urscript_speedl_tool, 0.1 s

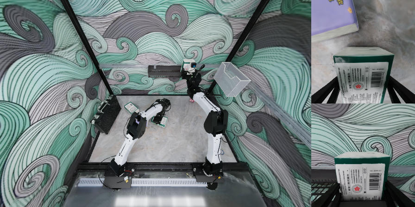R 268 388 715, 0 -24 97, 100 -1 -1, 80. L 28 755 448, -10 99 10, 37 -5 93, 92. Camera 802, 0 76 65, 100 0 0

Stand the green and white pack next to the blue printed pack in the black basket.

speedl(in_tool([0.028, 0.005, -0.005, 0.01, 0.10, 0.04]), a=5) # right
rq_move(0) # right
speedl(in_tool([0.000, 0.004, -0.008, 0.00, 0.00, 0.00]), a=5) # left
rq_move(111) # left
